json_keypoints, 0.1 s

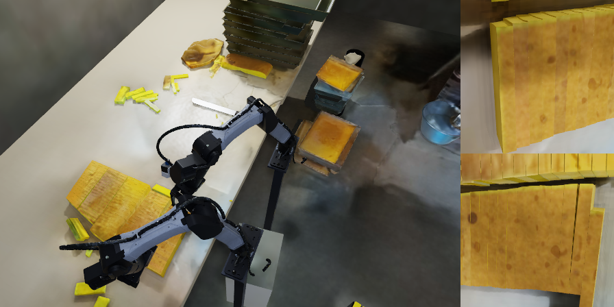R 255 205 168, 34 29 -89, -4 -95 -32, 92. L 268 449 134, 9 -35 -93, -7 -94 35, 93. Camera -130 682 1187, 24 -56 -79, -92 -39 0
{"right": {"points": [213.5, 170.7, 275.8, 256.9, 258.1, 186.3, 252.2, 152.1, 150.5]}, "left": {"points": [256.8, 491.8, 246.1, 263.5, 396.7, 153.8, 271.8, 502.2, 114.7]}}

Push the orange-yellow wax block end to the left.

{"right": {"points": [210.9, 157.2, 255.2, 254.1, 231.7, 154.3, 244.7, 121.2, 132.1]}, "left": {"points": [256.5, 499.1, 260.1, 269.3, 411.8, 161.0, 278.7, 520.5, 131.0]}}
